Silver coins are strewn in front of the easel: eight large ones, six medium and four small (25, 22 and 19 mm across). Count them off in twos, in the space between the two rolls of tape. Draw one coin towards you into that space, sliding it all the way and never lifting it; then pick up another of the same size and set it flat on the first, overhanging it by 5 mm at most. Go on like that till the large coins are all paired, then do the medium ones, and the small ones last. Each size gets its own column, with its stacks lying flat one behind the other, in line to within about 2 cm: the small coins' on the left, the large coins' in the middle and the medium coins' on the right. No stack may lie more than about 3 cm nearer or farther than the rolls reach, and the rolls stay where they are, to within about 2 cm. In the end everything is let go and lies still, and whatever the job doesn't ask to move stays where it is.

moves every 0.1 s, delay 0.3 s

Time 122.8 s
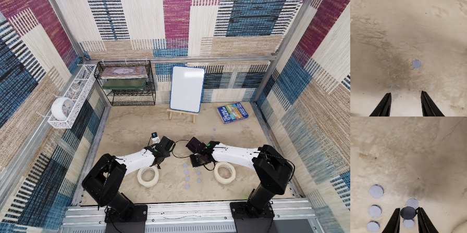C551 R524717342488597522596506528021 L473711361494581558595488527042

R504513497497499496490 L504519530494503505500
R504512497497499496490 L502524518493503505500
R503511497498499497490 L500522506493503504500
R504511497498499497490 L499518501494502503500
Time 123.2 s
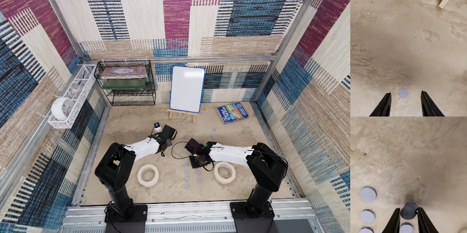C551 R525720341490598520596504528021 L476711377492582557595490529042

R504511497498499497490 L499513499495501502500
R504511497498499497490 L499513499496501502500
R504510497498499497490 L499515499496501503500
R503507497 L498516498496501503500
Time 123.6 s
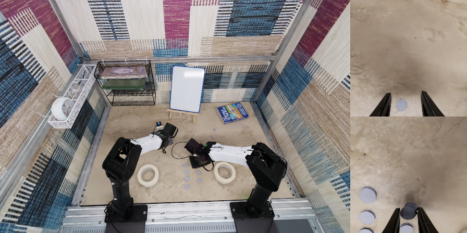C551 R525720341491598519596504528021 L476716378490584553596494527042

R502504498 L498516498496501503500
R502502499 L498516498496501503500
R502502499 L498516498496501503500
R502502499 L498516497496501502500
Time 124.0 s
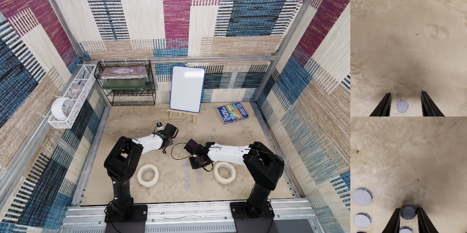C551 R525722341492598518596502528021 L475719378489585551596496527042

R502502499 L498514498496501502474
R502501499 L499512498497501502474
R501501499 L499511499497501502487
L499510499497501502500
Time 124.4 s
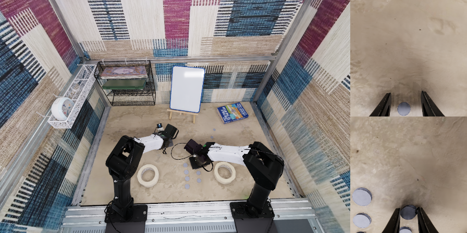C551 R525722341492598518596502528021 L475721377488586550596497527031

L499509499
L499508500
L499508500
L499506499
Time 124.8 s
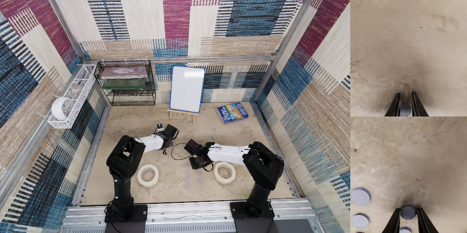C551 R526723341493598518596502528021 L475722377488586549596498527017

L499504499
L499502499
L499502499
L499502499
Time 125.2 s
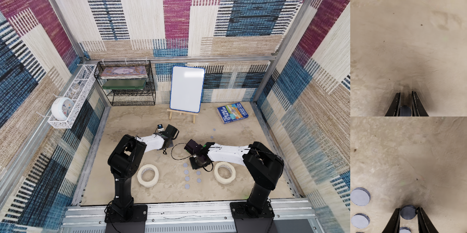C551 R526723341493598518596502528021 L475723377487587548596500526017

L499502499
L499502499
L499502499
L499502499
L499502499
L499502499
L499502499
R501500500500500500514 L501501496
R501500500500500500514 L502500493
R498489502502500503511 L505498486500500499500
R495479505505500506500 L507497479
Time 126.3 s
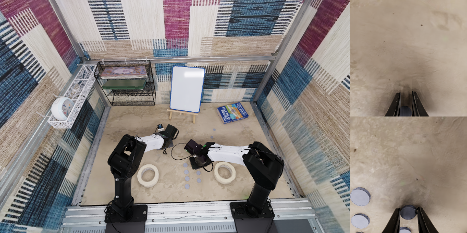C551 R526723341493598518596502528023 L475723377487587548596500526017

R494468509507501508500 L509498468
R493459512509501511500 L513498460
R499464518508500509509 L514498455
R505473523506500506509 L513498454500500500500
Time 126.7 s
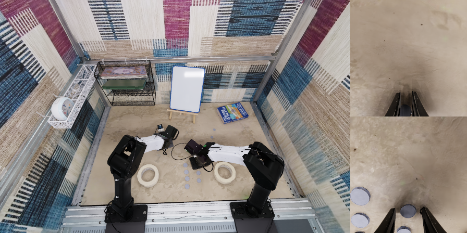C551 R525721341491598519596503528033 L476723375487586549596499526017

R518483538504500502505 L512499453
R524486550504499501500 L510499453
R532487564504498500500 L509499453
R536492570503496499500 L508499453499498500500
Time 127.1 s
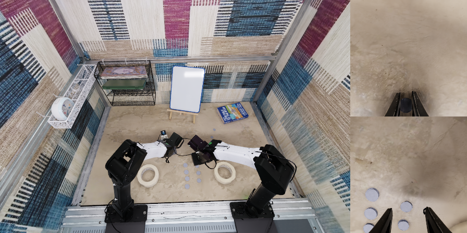C551 R528714347487596525596506527042 L482723362489586550597499523017

R538495571501494498500 L507500454
R538494570500492498500 L505500455498498500500
R532497561499492499500 L504501455498498501500
R528500552498492499500 L503502455498498501500
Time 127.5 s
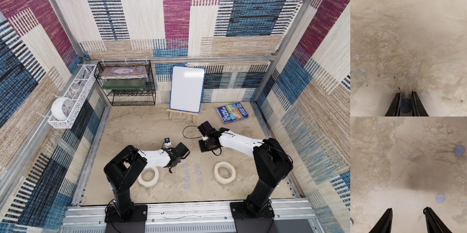C551 R542713369491596528598503522042 L487723350490586550598499522017

R519508533496492499500 L502503458498498501500
R512513521494493500500 L500504462498498501500
R503511508495494501500 L497504469497498501500
R498506503496496501500 L496503473497498501500
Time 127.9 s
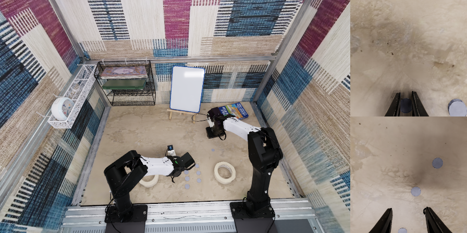C551 R554715389494596527597499524042 L492723339491585551598499521017

R496502501498497502500 L494503478496498501500
R496501502499498502500 L494503480496499501500
R496503502499498502500 L494503483496499500500
R496505502498498502500 L494503485496499501500
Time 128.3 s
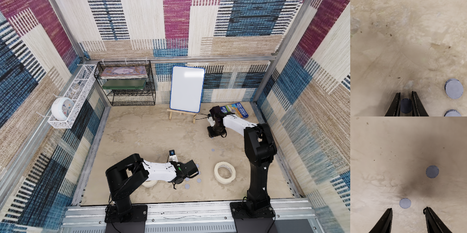C551 R556719389495598521596499527042 L493723334489585552598499522017

R496506502498499502500 L494503486496500501500
R496506501498499502500 L494503486496500501500
R496504502498499502500 L494503486496501501500
R496503502499499502500 L494503487496501501500
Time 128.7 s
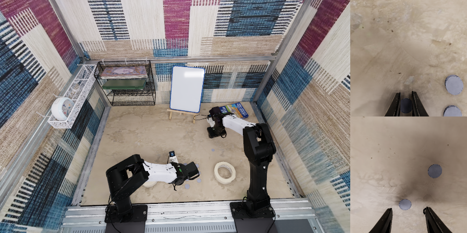C551 R557722389496598519596499528042 L493723333489585552597498523017

R496502502499499503492 L494503488496501501500
R496502502499499503492 L494502492496500501500
R496502503499499503495 L495502493497500501500
R496502503 L495502494
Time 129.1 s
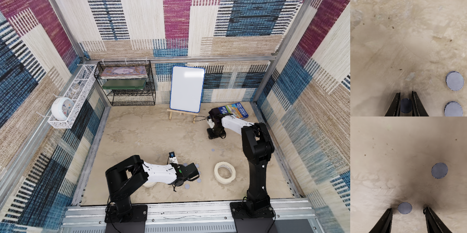C551 R557724388496598517596499528039 L493723332490585552597498522017

R497502503 L496502496
R497502503 L497502498
R497502502 L497502499
R497502503 L497502499
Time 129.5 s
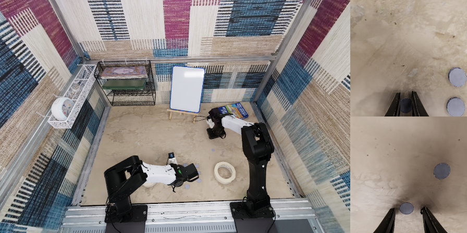C551 R556724388495598517596500528035 L492723330490586550597499522017

R498501502 L497502499
R499501501 L497502499
L498502499
L498502499
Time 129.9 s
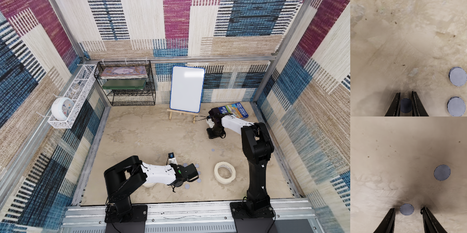C551 R556724389494598517596501529035 L492723330490586550597499522017

L498502499
L498502499
L498502499
L498502499
L498502499
L498502499
L498502499
R499501500500500500476 L504486505504500496520
R499501500500500500476 L510471510508499492520
R499501499500500500487 L512457514511499487511
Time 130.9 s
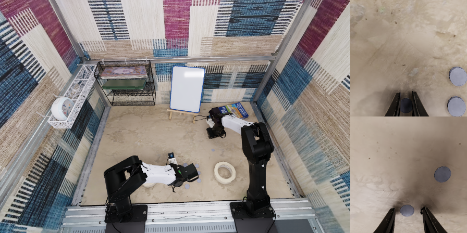C551 R556724389494598517596501529035 L492723330490586550597499522017

R498501498500500500493 L519444521515499481500
R498501498499500500493 L517445528516501481500
R498501499499500500493 L511453531515502484500
R498489502503500501490 L496468542513506491500
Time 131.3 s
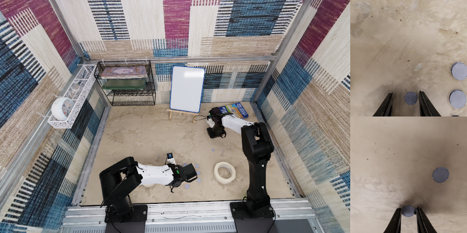C551 R556724389494598517596501528018 L492718329494587549597494522037

R498476505506500502490 L487475550513511495500
R496464506509500503490 L479475561513516497500
R494453507512500503490 L478471567514520499500
R489450502513500503490 L477469571514523501500
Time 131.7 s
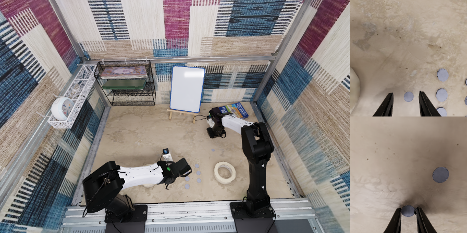C551 R556724389494598517596501528018 L486714334500586550597488520037

R484450498513501503490 L476469572514526503500
R468461482510501503490 L474470571513528505500
R456471469508501503490 L473469573512528506500
R444476456507502504490 L477468572512527506500
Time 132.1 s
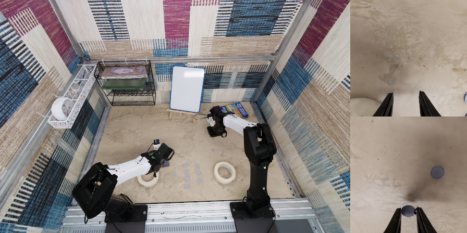C551 R554717388491597521596502529018 L471714348504588547599491507037

R439476451507503505490 L479469567512524506500
R437473451508505506490 L485475553511520506500
R438473452508507506490 L490480543510516506500
R438474452507508506490 L496483534510511505500
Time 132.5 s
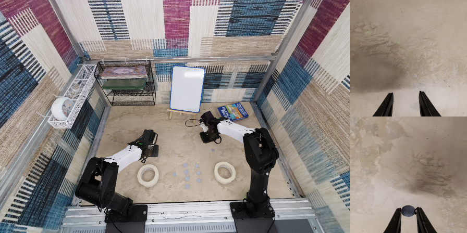C551 R537716372488597519594505534018 L459713362510590542599495487037

R439476452506509506490 L498482531511506503500
R441477451505510506490 L499479531513503502500
R441477450504510505490 L498476533514501502500
R446478457503510505490 L498475534515500502500
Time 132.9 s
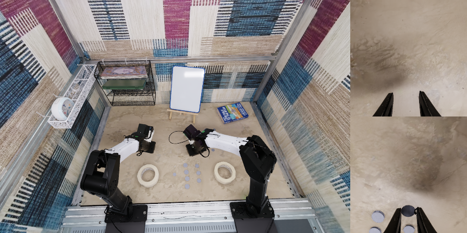C551 R514715352485597518593508536018 L457715364513592536597496474037

R452482463503509503490 L498475534515499502500
R471494475502509499490 L498475534515499502500
R484503484502508496490 L498475534515499502500
R495502496502507496490 L498478532514498501500
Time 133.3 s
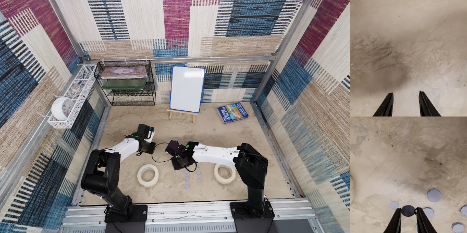C551 R494713333481597517593513534018 L457716364514593535596496473037

R501498503503506497490 L498483525511498501500
R501491507505505499490 L498490516508498501500
R499489508505503500490 L499494509505499501500
R498488508506502501490 L499497504
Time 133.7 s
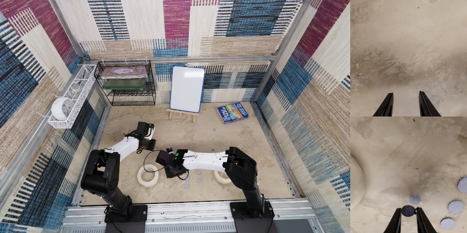C551 R491718327487598514595508530018 L457711370514589543596498472037

R498488508506502501490
R498487508506502501490
R498486508506502501490
R498486508506502501490
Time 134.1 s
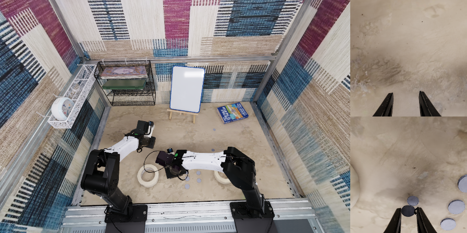C551 R491719327488598514595508529018 L456710373512587547596501473037

R498486507506502501490
R498487506505501501490
R498489504503501501490
R499490502
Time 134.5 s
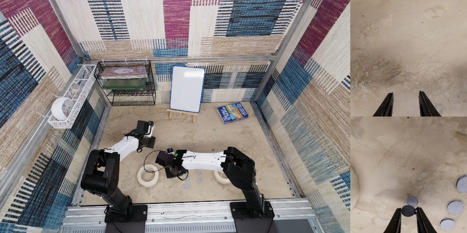C551 R491718328488598517596507528018 L456710373512587547596501473037

R499492501
R499494500
R499494500
R499495500
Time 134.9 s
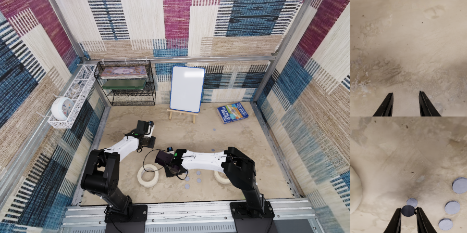C551 R491717329489598519596506527018 L456710373512587547596501473037

R498496500
R499498500
hold
hold
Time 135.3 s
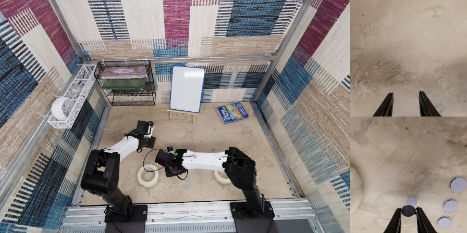C551 R491715329488597520596506527018 L456710373512587547596501473037

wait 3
R502510498499499498490
R505519497498499496490
R506523496498499495490
R507527496497499494490
R508529496497499493490
R508529495497499493490
R508526496497500494490
R507522496498500495490
R506520496498499495490
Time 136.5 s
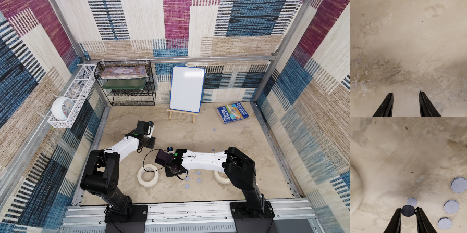C551 R491717329490598519596505527018 L456710372512587547596501473037

R507520496498499495490
R507520496498499495490
R507520496498499495490
R506518497498500496490
R503511498499500497490
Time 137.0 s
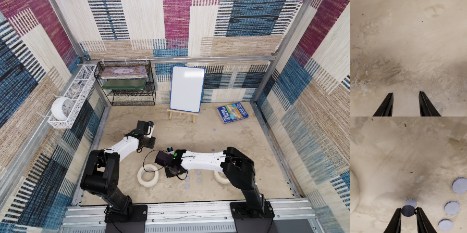C551 R492718329490598519596505527018 L456710372512587547596501473037

R500504499
hold
hold
hold
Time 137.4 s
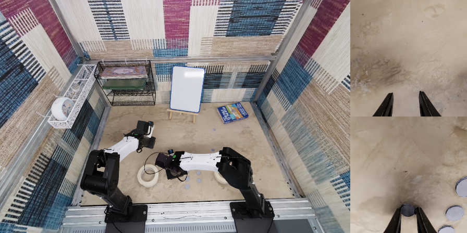C551 R493723328494598517596501527018 L456710372512587547596501473037

hold
R500499501500500500514
R500499501500500500514
R500499501500500500511
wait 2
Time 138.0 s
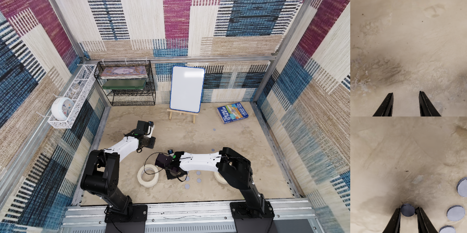C551 R493723328494598517596501528030 L456710372512587547596501473037

hold
R497489502501500503500
R495479503502500506500
R494468506503501509500
R494459509504502511500
R500459514505504511512
R506467518505506509512
R523479532505512507507
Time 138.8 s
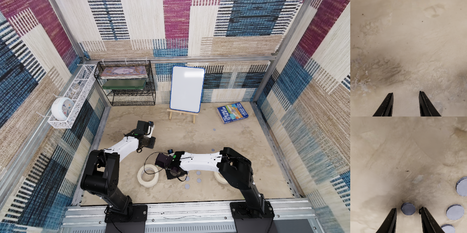C551 R492720328491598518596504527031 L456710372512587547596501473037

R538489545506518504500
R550491558508524504500
R553489566510527504500
R554486568512528504500
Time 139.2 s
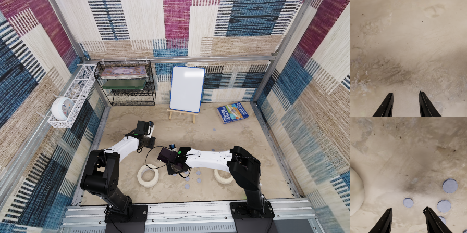C551 R497714335487597522598508520042 L456710372512587547596501473037

R555486569512529504500
R556487567512528502500
R557487566512528501500
R558488565512528500500
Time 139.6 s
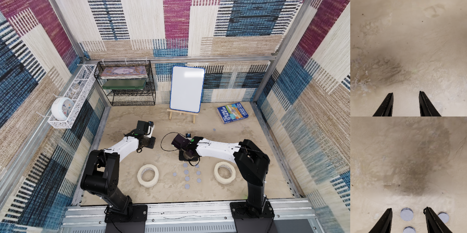C551 R515714355495595531599508492042 L456710372512587547596501473037

R557489565512528499500
R556491567511529498500
R557494566510529497500
R559495564508529496500
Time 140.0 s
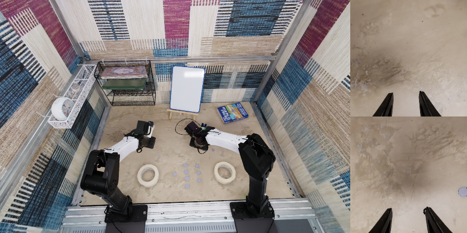C551 R534713374506592538593509464042 L456710372512587547596501473037

R561495561507529495500
R557499553505526494500
R553504543503524493500
R541511526499518493500
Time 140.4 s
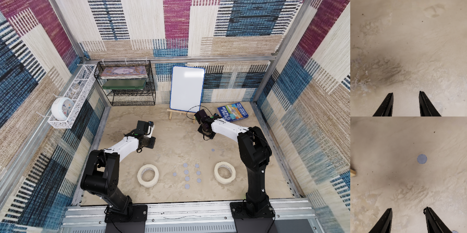C551 R551712396520589542579511440042 L456710372512587547596501473037

R532516515497514493500
R521514503496509494500
R514509499497505496500
R511505497498504497500
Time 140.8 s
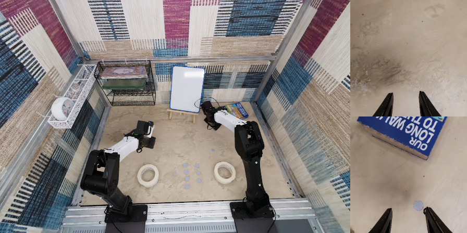C551 R563715409531587539566509426042 L456710372512587547596501473037

R510504498499503497500
R510506498499503497500
R510508498498503497500
R510510498498503497500
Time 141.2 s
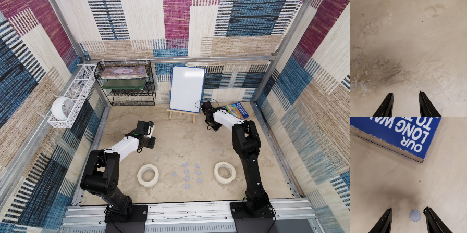C551 R564719408534587535565505424042 L456710372512587547596501473037

R510510498498503497500
R509508498498503497500
R509507499499503497500
R509506499499502497475
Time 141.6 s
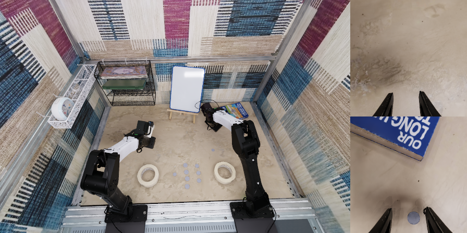C551 R564722407535588533565503424042 L456710372512587547596501473037

R509504500499502497475
R509503500500502497486
R508502500500502498500
R508502500500502498500
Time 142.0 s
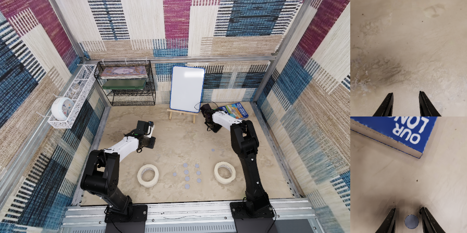C551 R565723407536588531564501423018 L456710372512587547596501473037

R508502500500502498500
R508502500500502498500
R508502500
R507502500
R504502499
R502502499
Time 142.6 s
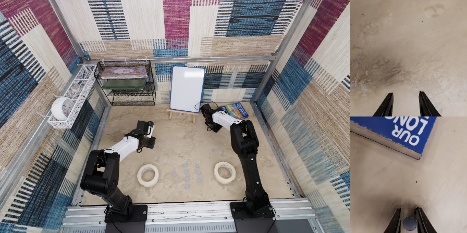C551 R566723407537588531564501423018 L456710372512587547596501473037

R500502498
R499502498
R499502498
R500502498
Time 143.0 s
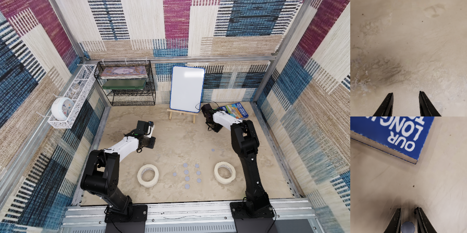C551 R567723407538587532563501422018 L456710372512587547596501473037

R499502499
R499502498
R499502498
R499502498
R499502498
R496503497
R494503496
R489502492
R485500489499499500500
R476499484499498501500
R467498479498496502500
R458498474497495504500
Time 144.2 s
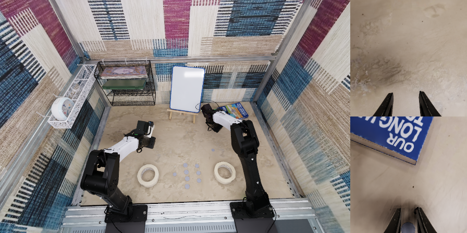C551 R567723407540586533562501421018 L456710372512587547596501473037

R454498471496494505500
R453499469496494506500
R455499468496494506500
R456500467495493506500
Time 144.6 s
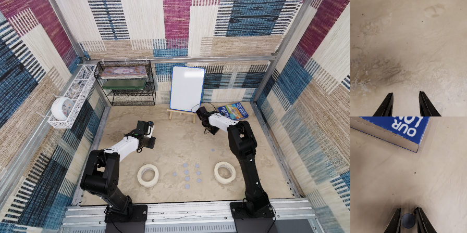C551 R559723403542583535564500423018 L456710372512587547596501473037

R455500467495493506500
R456500466494492506500
R457500465494492506500
R458500464494492506500
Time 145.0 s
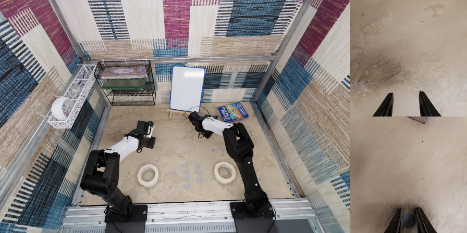C551 R548723397540583538568501427018 L456710372512587547596501473037

R459500463494492505500
R459500462494491505500
R460500462493491505500
R461501460493490505500
